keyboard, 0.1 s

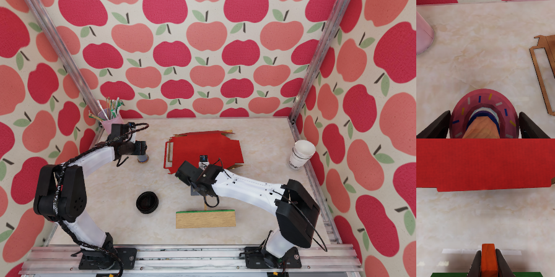R -27 737 373, -2 89 46, 100 1 3, 14. L -356 757 593, 5 76 65, 100 0 -7, 73. Camera 861, -1 76 65, 100 2 0

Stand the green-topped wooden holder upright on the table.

R> d11 r12 s2 i4 x14 L> x5
